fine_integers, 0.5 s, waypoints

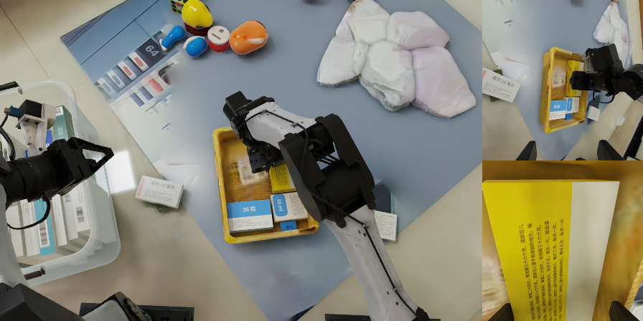R 384 -49 57, 4 -39 -92, 18 -90 39, 73. L 270 287 339, 50 -51 -70, 20 -72 67, 48. Camera 50 40 971, 34 1 -94, 4 -100 1
38426,-4938,5729,27312,2645,29,7313,26988,28657,33911,23651,4877,5484,4767

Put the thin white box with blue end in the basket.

33254,-15396,12107,26819,12029,608,7800,26996,28660,33915,23647,4876,5490,4746
